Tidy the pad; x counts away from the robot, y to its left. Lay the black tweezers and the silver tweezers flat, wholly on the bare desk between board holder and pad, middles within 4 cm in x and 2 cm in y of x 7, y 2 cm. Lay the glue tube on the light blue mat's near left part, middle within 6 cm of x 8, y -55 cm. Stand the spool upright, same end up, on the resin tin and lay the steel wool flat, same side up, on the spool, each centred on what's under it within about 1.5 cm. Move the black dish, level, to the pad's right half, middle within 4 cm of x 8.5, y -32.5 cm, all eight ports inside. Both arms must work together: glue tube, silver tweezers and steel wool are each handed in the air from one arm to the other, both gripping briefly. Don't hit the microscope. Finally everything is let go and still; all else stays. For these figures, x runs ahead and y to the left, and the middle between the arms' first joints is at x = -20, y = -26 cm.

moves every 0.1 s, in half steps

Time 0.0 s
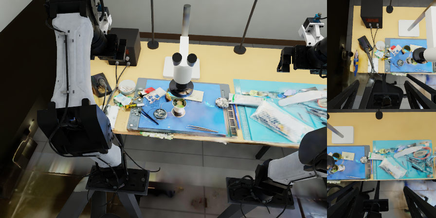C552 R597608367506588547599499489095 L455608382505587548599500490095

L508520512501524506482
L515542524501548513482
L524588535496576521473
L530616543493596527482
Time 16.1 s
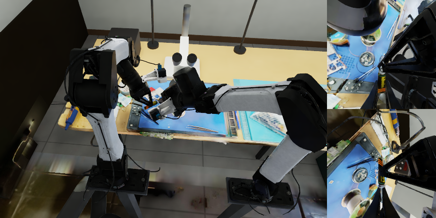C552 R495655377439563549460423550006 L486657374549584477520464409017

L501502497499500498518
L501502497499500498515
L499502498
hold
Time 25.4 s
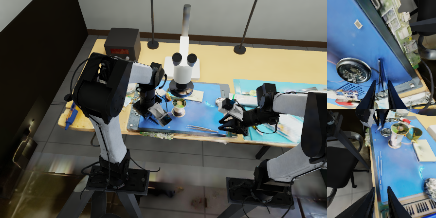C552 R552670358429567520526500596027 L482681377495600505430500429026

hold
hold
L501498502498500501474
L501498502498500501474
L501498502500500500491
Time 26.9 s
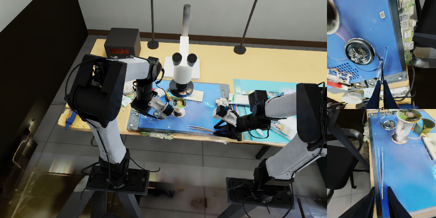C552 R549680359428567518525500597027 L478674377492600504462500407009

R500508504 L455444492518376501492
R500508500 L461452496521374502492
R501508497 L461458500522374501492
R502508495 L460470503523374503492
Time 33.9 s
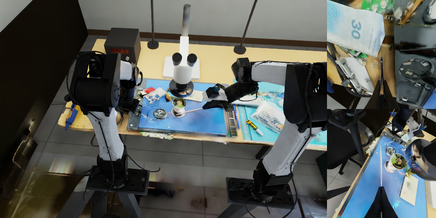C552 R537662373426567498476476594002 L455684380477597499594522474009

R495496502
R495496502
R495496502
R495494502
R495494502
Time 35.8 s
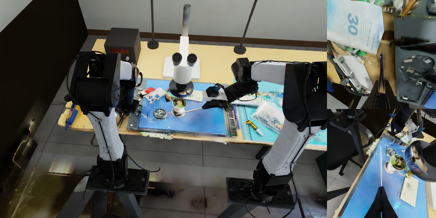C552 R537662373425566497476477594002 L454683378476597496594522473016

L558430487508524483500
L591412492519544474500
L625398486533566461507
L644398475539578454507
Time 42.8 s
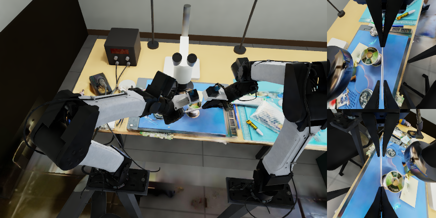C552 R537662374425566497476477594002 L517662369559573534525524406007

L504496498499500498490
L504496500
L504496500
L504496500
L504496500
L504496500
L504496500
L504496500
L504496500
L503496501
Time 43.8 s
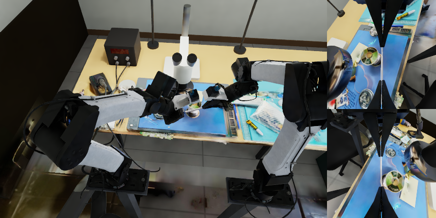C552 R537662373425566497476477594002 L517662369559573534525523406003

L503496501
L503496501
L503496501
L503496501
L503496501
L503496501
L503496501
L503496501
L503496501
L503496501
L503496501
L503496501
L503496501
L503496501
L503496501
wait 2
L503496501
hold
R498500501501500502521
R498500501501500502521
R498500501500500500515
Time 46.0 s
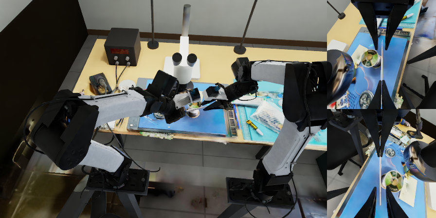C552 R537662374425566498476475594022 L519661369561572534524523406003

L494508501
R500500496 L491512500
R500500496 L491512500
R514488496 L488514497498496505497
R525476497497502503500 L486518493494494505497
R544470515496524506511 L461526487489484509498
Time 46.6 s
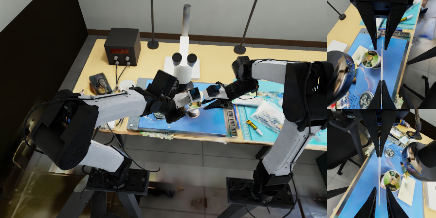C552 R538660375424565499476474594024 L519661369561571534525523406003

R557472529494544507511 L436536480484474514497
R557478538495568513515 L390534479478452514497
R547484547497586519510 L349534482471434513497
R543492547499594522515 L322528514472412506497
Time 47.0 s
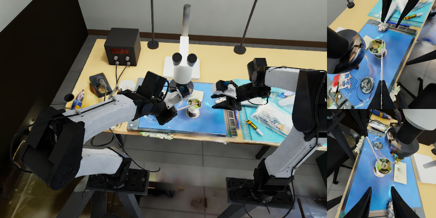C552 R547660378425562521509477597044 L506659369554573542545517412003

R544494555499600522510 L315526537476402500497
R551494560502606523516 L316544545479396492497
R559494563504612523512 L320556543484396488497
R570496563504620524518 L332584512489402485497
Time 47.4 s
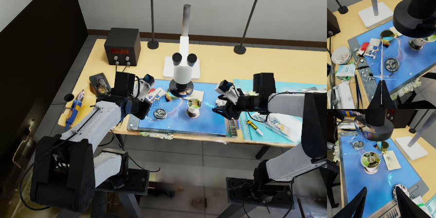C552 R552664380437559551554485583065 L478662378532574560585507447003

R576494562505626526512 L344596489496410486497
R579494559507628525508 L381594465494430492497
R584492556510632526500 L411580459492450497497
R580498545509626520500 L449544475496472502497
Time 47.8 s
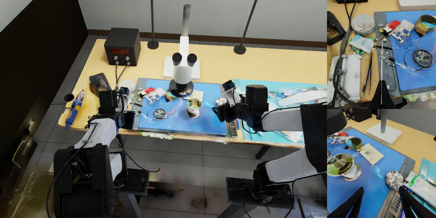C552 R558670384468559575590494543075 L461676373515575565598499479003

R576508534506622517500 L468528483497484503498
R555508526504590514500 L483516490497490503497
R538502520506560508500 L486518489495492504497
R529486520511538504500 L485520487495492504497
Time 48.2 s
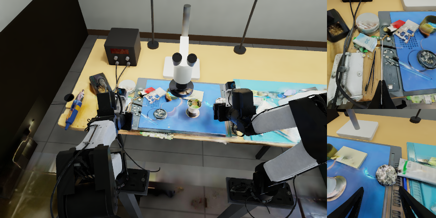C552 R561675386493562578600499510075 L460676373513574566598499481003

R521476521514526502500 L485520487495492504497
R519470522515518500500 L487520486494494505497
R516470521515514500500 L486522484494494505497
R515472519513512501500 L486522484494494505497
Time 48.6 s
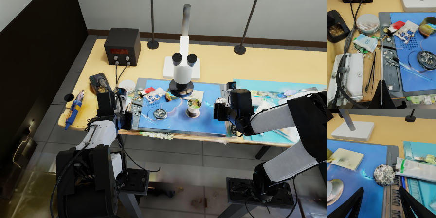C552 R562675386497561579600500505075 L460676374513574566598499482003

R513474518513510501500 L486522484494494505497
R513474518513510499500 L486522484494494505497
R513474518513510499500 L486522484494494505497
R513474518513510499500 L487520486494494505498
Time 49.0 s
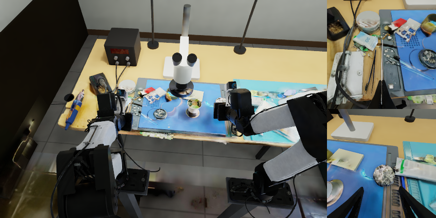C552 R562675386497561579600500504075 L459677373512575565598499483003

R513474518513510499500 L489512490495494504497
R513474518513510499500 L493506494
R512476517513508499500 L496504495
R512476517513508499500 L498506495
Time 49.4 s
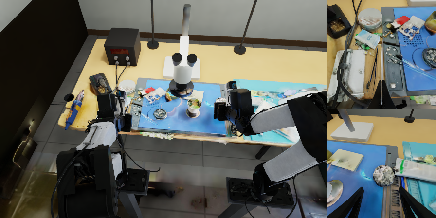C552 R562674386497561579600499504075 L458678372510575565599501484003

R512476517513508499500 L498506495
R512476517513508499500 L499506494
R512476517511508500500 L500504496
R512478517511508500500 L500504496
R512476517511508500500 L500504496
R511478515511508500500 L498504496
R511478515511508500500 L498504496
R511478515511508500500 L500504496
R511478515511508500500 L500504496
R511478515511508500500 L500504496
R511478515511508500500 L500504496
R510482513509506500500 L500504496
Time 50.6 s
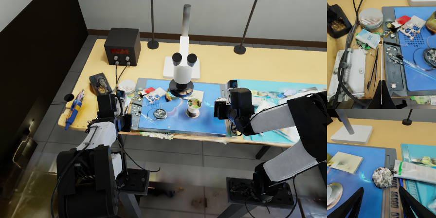C552 R563673387499559581600499502075 L458678372509575565599501485003

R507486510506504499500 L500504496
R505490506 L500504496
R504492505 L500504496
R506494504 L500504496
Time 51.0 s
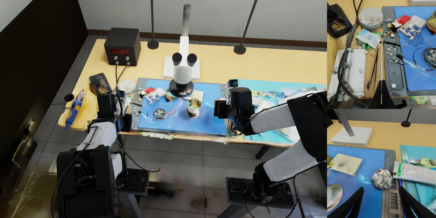C552 R563672388499558582600499501075 L458678372509576565599501485003

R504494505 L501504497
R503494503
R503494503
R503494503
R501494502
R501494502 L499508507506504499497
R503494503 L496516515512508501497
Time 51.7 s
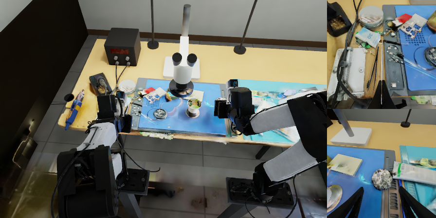C552 R563672388500558582600499501075 L458679371509576565599501485003

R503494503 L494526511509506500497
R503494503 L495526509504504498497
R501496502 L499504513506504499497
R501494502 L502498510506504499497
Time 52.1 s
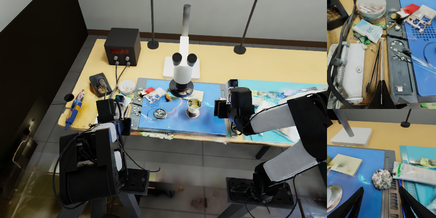C552 R563672388500558582600499501075 L457684371509576564599500486003

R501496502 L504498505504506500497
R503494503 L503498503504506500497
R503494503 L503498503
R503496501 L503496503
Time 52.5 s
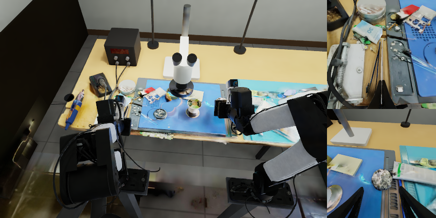C552 R563672388500558582600499501075 L457684372509576565599500486003

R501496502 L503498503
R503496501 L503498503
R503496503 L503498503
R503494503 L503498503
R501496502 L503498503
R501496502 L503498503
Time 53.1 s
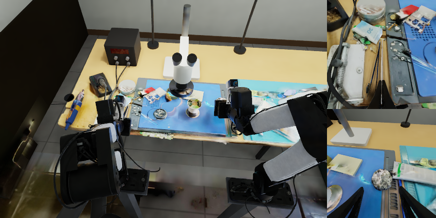C552 R563672388500557582600499501075 L457684372510576565599500485003

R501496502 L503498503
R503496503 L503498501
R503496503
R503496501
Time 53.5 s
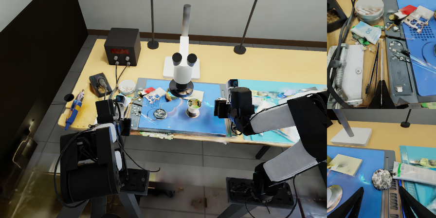C552 R563672388500557582600499501075 L457684372511575565599500483003

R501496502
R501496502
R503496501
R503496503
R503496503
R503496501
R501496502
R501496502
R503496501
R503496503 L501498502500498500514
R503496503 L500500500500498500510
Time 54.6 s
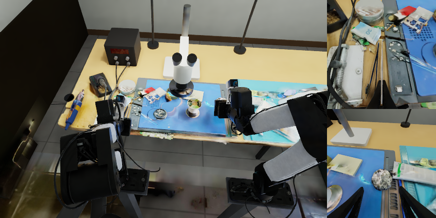C552 R563672388500557582600499501075 L457684372511575565599501483009

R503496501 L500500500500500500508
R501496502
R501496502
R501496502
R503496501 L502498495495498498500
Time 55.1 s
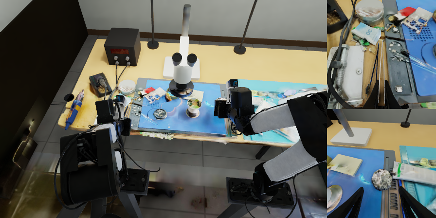C552 R563672388500557582600499501075 L457684372511575565599501483014

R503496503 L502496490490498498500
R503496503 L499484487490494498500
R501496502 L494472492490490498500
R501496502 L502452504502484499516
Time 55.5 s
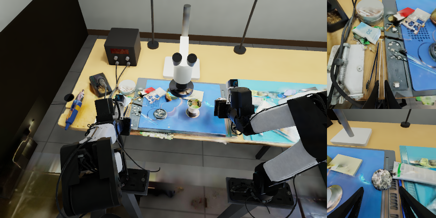C552 R563672388500557582600499501075 L457681371510576565599499485017

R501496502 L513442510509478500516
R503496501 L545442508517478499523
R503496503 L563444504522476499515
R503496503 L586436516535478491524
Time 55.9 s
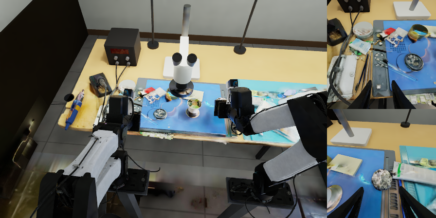C552 R563672388500557582600499501075 L470672372514567573598500482046

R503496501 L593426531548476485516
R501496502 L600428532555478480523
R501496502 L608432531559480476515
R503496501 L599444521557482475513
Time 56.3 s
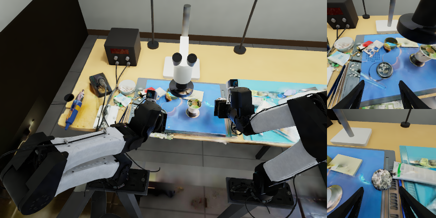C552 R563672388500557582600499501075 L492668372522553582597499475074

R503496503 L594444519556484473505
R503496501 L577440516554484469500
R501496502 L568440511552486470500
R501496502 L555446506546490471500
